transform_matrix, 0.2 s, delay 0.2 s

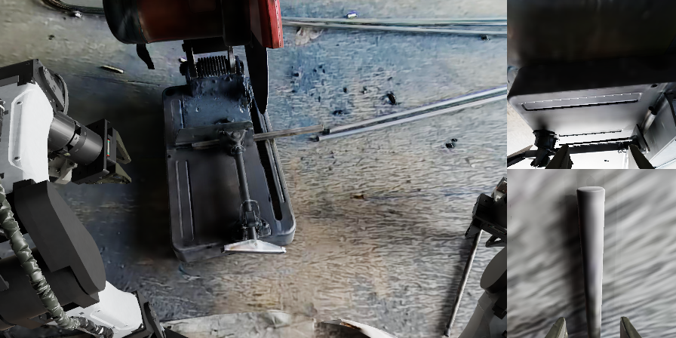R 427 -343 20, -12 2 -99, -20 -98 0, 39. L 238 348 180, 26 -29 -92, 86 50 8, 40. Camera -3 3 742, 49 19 -85, 36 -93 0
right matrix: 0.972 -0.200 -0.123 0.427 -0.199 -0.980 0.022 -0.343 -0.125 0.003 -0.992 0.020; gripper: 0.039
left matrix: -0.443 0.859 0.256 0.238 0.814 0.505 -0.287 0.348 -0.376 0.082 -0.923 0.180; gripper: 0.040

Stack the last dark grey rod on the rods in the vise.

right matrix: 0.972 -0.201 -0.123 0.429 -0.199 -0.980 0.026 -0.345 -0.126 -0.001 -0.992 0.013; gripper: 0.040
left matrix: -0.442 0.860 0.255 0.238 0.814 0.504 -0.288 0.348 -0.377 0.080 -0.923 0.180
